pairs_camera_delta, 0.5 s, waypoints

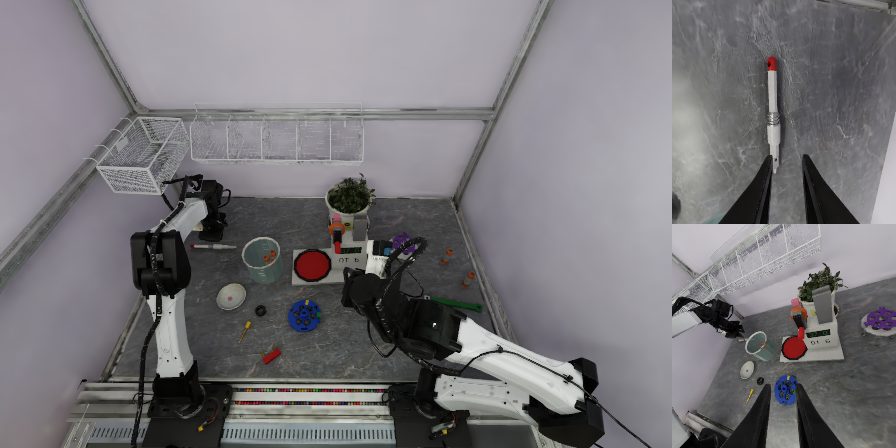R 37 110 660, -35 -37 86, 89 16 43, 27. L -426 41 1028, -24 42 87, 5 -89 45, 28. Camera 886, 0 -64 -77

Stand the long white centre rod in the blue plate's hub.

R: position x=+0 y=+0 z=+0 rotation rx=+0.0 ry=+0.1 rz=-0.1 grip=+1 | L: position x=-8 y=+7 z=+2 rotation rx=-2.0 ry=-1.9 rz=+0.2 grip=-1
